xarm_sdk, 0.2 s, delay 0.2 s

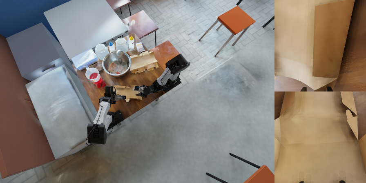R 83 -2 16, 46 62 -64, 80 -60 -1, 40. L 159 191 36, 31 -24 -92, -77 50 -39, 23. Camera -205 188 1128, 25 -17 -95, -55 -84 0
right.set_servo_cartesian([82.5, -1.7, 15.8, -179.3, -50.5, 52.7])
right.set_gripper_position(363)
left.set_servo_cartesian([158.6, 190.8, 35.8, -157.2, -1.7, -123.7])
left.set_gripper_position(209)

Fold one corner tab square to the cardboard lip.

right.set_servo_cartesian([82.4, -3.9, 13.0, -180.9, -49.1, 54.3])
left.set_servo_cartesian([201.6, 160.7, 43.5, -150.0, -8.6, -129.3])
left.set_gripper_position(0)
